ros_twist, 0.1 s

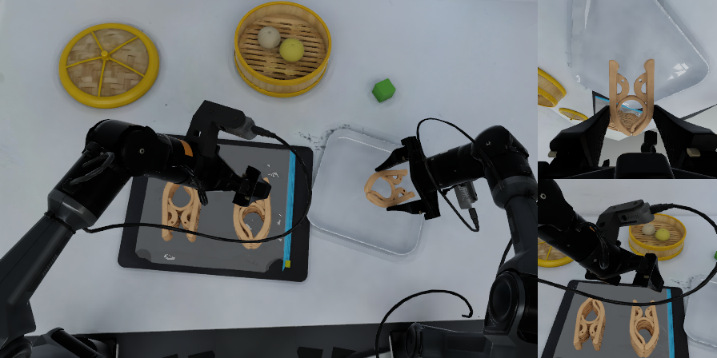R 278 -246 99, 4 53 -84, -95 -24 -19, 68. L 254 31 221, 10 -59 -80, 50 73 -47, 99. Camera 3 26 901, 34 -6 -94, -3 -100 5

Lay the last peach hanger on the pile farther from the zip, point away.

right_twist: {linear: {x: -0.033, y: 0.139, z: 0.053}, angular: {x: 0.37, y: 0.15, z: -0.21}}
right_gripper: {position: 0.062}
left_twist: {linear: {x: -0.036, y: 0.017, z: 0.041}, angular: {x: -0.37, y: -0.22, z: -0.22}}
left_gripper: {position: 0.099}
